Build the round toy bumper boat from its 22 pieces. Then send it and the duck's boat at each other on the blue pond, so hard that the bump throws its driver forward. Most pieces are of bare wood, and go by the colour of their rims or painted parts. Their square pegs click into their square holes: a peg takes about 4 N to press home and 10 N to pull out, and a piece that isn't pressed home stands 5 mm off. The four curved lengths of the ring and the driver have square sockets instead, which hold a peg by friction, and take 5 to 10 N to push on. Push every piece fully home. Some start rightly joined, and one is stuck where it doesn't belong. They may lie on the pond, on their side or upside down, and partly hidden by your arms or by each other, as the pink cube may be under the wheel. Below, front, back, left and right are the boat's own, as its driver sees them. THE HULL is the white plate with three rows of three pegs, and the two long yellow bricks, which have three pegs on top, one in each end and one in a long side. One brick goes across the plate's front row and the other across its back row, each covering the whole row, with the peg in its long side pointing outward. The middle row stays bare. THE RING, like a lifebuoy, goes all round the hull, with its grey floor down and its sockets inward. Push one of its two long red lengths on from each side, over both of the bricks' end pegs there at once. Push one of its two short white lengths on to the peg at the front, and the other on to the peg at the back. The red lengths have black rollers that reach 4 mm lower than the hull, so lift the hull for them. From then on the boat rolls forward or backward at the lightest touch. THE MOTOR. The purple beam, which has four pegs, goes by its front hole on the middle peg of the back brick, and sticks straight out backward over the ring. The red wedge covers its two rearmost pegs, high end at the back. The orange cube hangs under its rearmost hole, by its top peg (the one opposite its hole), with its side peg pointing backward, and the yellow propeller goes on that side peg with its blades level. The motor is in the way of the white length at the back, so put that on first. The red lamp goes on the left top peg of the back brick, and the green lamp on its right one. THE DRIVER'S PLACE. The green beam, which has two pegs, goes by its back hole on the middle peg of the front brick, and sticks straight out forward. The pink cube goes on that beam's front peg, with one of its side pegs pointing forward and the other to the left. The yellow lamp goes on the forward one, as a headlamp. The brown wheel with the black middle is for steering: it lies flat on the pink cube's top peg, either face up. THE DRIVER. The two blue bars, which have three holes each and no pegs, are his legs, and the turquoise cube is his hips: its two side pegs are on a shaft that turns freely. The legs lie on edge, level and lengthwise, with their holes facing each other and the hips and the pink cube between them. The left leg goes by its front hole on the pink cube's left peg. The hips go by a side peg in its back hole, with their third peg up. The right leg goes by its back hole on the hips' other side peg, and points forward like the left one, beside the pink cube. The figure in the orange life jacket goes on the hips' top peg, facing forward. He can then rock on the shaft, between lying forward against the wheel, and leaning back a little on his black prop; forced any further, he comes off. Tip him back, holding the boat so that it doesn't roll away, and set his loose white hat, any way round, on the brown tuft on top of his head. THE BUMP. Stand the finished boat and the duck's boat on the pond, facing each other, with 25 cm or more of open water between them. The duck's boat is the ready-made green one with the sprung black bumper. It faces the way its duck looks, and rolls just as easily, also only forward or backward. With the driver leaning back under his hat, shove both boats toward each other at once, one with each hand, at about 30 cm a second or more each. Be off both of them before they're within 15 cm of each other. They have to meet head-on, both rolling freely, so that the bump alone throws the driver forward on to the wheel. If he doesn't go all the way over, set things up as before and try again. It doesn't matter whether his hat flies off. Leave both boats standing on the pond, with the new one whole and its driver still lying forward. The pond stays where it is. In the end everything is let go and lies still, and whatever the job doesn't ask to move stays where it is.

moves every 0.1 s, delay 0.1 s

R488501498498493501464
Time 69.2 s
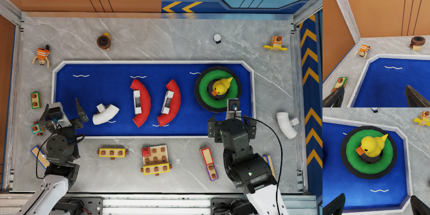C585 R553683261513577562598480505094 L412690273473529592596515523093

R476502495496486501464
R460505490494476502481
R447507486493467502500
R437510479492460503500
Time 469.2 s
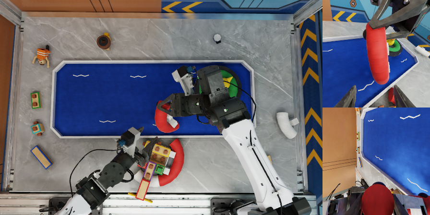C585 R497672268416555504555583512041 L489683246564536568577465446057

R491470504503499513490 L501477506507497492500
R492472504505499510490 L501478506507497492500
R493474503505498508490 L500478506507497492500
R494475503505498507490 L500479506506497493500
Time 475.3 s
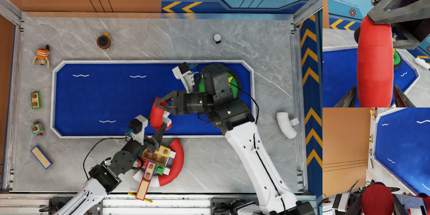C585 R495665269411546505546588514041 L497682257564527572575461447057

R500499501
hold
hold
hold
L500500500501500500460
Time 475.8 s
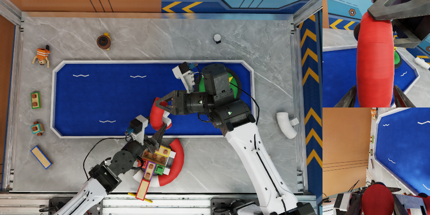C585 R495665269411545505545588515041 L497682257564527572575461447057

L500500500500500500460
L500500500500500500460
L500500500500500500461
L500500500500500500461
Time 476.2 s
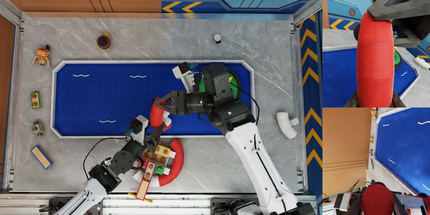C585 R495665269411545505545588515041 L497682257564527572575461447040

L500500500500500500461
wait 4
R500504500499500499490 L500496501501500499490
R501507500498501498490 L500492503503499497490
R502509500497501498490 L500489503503499497490
R503512501497502497490 L500486504504499496490
R502511500497502497523 L500487504504499496490
R503511501497502497523 L500487504504499496490
R503511501497502497521 L500487504504499496490
R503511500497501497500 L500487503504499496490
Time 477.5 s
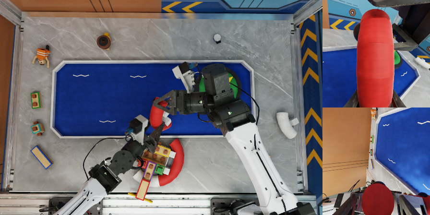C585 R495665269411545505545588514062 L497682257564527572576461447040

R502511500497501497500 L501487503504499496490
R502511500497501497500 L500488503504499497490
R511504500498501498500 L500489503503499497490
R520496500 L500489502503499497490
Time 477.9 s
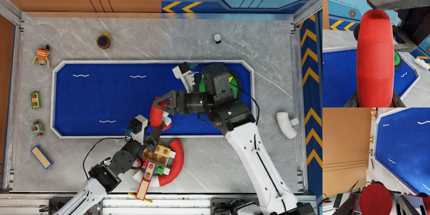C585 R495665269411545505545588514062 L497681257564526572575461447040

R530494494500500497500 L500489502503499497490
R536493486502499497500 L501489502503499497490
R535501465510495493483 L500489502503499497490
R534509449516491489483 L501489502503499497490
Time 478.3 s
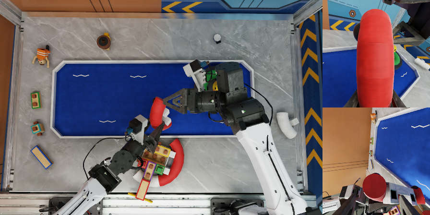C585 R505660269411545509546587517055 L497681257564526572575461447040

R525523435523486485490 L498492493503499497490
R519532434529483482500 L495495484503499496490
R514548438532481478500 L487500482502498497490
R511558444534480476500 L481501482502496497490
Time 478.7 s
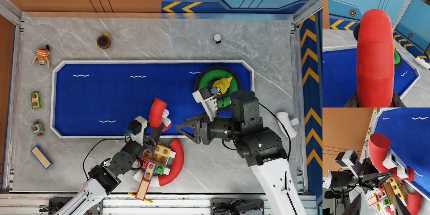C585 R511662250414551508550577541045 L496683255564527572575462447040

R506566457537480474500 L471490504504493498490
R502570466540480473500 L463481524505490499490
R495566479542479475500 L459479534505488499490
R491561488544479477500 L461483532504489501490
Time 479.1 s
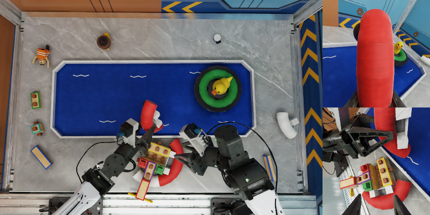C585 R510679230424564508548547574045 L487685257558528576580463452040

R490551499540482481500 L474486520503494501490
R490543503536484484500 L482488513503497501490
R492531510527491489500 L491489505502499500490
R494526513519495492500 L498491500
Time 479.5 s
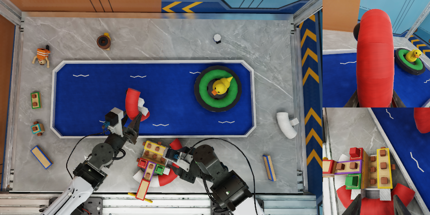C585 R504694224431571516530508595045 L476685265549529582585466461040

R499519513511500494500 L503489498502501498490
R503514509506502495500 L503488499503500498490
R506512505503502496500 L502488499503500498490
R507513502501502495500 L502487499503500498490
